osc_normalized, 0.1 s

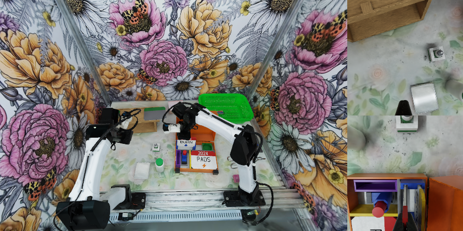R 290 18 156, 1 26 -97, 100 -7 0, 4. L 253 291 236, 46 -12 -88, -25 -97 0, 0. Camera -155 65 881, 65 -2 -76, -2 -100 0

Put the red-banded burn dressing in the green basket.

[-0.001, -0.002, 0.086, 0.000, 0.000, 0.000, 1.00, 0.000, 0.000, 0.000, 0.000, 0.000, 0.000, 1.00]
